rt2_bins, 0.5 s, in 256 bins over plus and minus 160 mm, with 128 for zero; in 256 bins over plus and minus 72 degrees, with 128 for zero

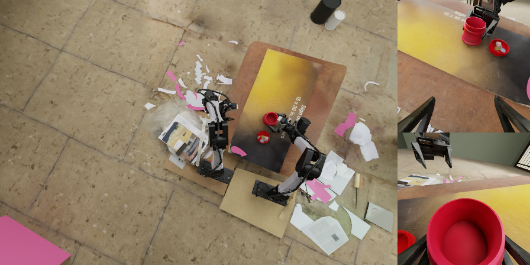R 449 -29 53, 26 93 -26, 96 -23 16, 84. L 397 226 79, 30 -81 -51, -94 -35 0, 91. Camera -25 300 1239, 19 7 -98, 35 -94 0

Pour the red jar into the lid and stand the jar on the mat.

0 128 127 127 128 128 128 74 128 128 128 128 128 128 0
